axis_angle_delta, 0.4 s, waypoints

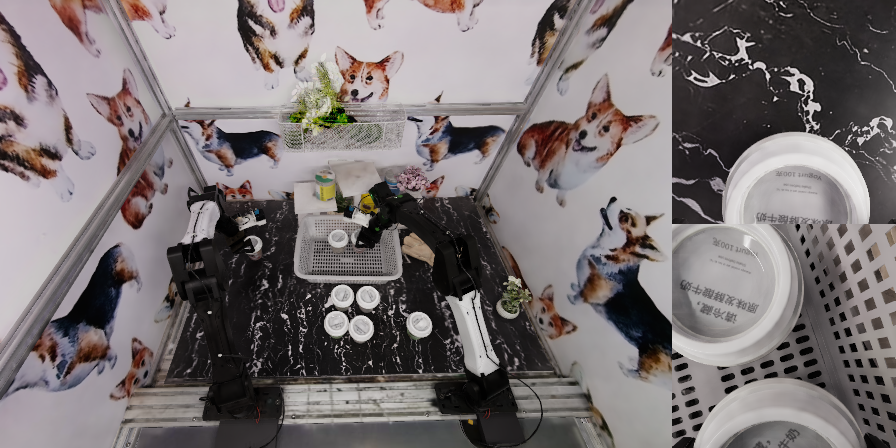R 488 -39 86, 17 46 -87, 93 -36 -1, 72. L 478 362 94, 18 -31 -93, -90 -44 -3, 87. Camera -114 58 882, 64 -1 -77, -2 -100 -1

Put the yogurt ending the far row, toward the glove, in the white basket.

right position: 0.0 0.3 0.1; rotation: -0.45 -0.89 0.01 0.6; gripper: 6.7
left position: 0.0 -0.8 -2.1; rotation: -0.05 1.00 0.01 1.6; gripper: 8.8
